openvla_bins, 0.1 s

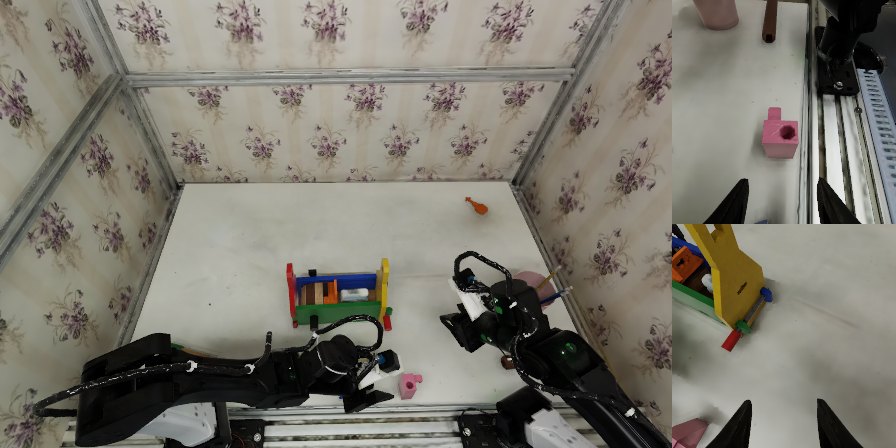R 252 193 782, -38 -3 92, 85 -40 34, 46. L 100 327 752, 82 29 49, 14 74 -66, 49. Camera 875, 0 -64 -77

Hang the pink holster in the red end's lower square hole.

128 128 128 128 128 128 127 128 128 129 128 128 128 136
